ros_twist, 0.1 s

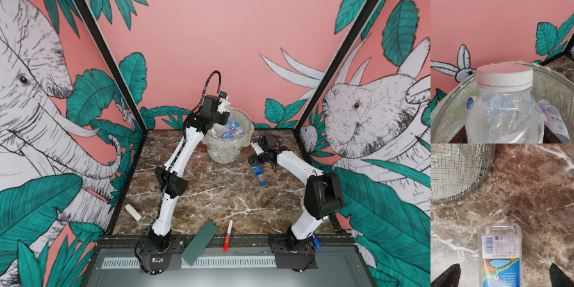R 411 -186 106, 43 15 -89, 32 -95 0, 85. L 539 14 353, 78 -42 -46, -49 -87 -4, 57. Camera -101 61 890, 63 -1 -78, -1 -100 0

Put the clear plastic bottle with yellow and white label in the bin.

right_twist: {linear: {x: 0.008, y: 0.001, z: -0.033}, angular: {x: -0.02, y: 0.02, z: -0.03}}
right_gripper: {position: 0.085}
left_twist: {linear: {x: 0.007, y: -0.002, z: -0.028}, angular: {x: 0.01, y: 0.05, z: 0.02}}
left_gripper: {position: 0.051}
